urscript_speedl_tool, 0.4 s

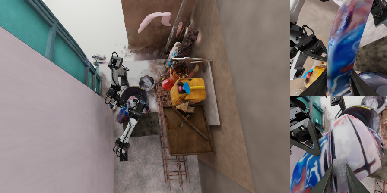R -118 1176 148, -35 88 32, 94 35 7, 29. L -191 1195 174, 66 9 -74, -42 87 -27, 47. Camera 1711, 0 97 23, 100 0 0

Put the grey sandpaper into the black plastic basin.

speedl(in_tool([0.001, 0.001, 0.001, -0.01, 0.00, 0.00]), a=5) # right
rq_move(197) # right
speedl(in_tool([0.000, 0.001, 0.000, 0.00, 0.00, 0.00]), a=5) # left
rq_move(158) # left
